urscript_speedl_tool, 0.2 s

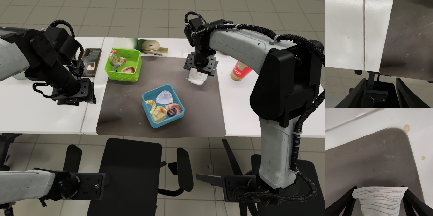R 174 515 412, 20 95 24, 92 -9 -39, 82. L -266 438 214, 0 100 -1, 99 1 12, 55. Camera 546, 1 92 40, 100 -1 0

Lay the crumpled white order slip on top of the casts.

speedl(in_tool([-0.120, -0.091, -0.189, 0.48, -0.18, -1.43]), a=5) # right
rq_move(38) # right
speedl(in_tool([0.000, 0.000, 0.000, 0.00, 0.00, 0.00]), a=5) # left
rq_move(109) # left
